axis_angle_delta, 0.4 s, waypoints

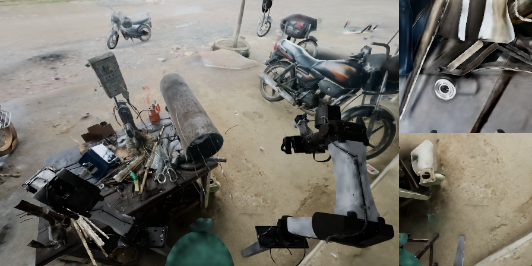R 273 -347 302, 44 3 -90, 3 -100 -2, 95. L 197 586 88, 40 -21 -89, -45 -89 1, 44. Camera -124 41 850, 66 1 -75, 0 -100 -2

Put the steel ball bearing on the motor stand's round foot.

right position: 0.0 0.0 0.0
left position: 0.6 2.3 -1.4; rotation: -0.43 -0.85 0.31 7.5; gripper: 4.4
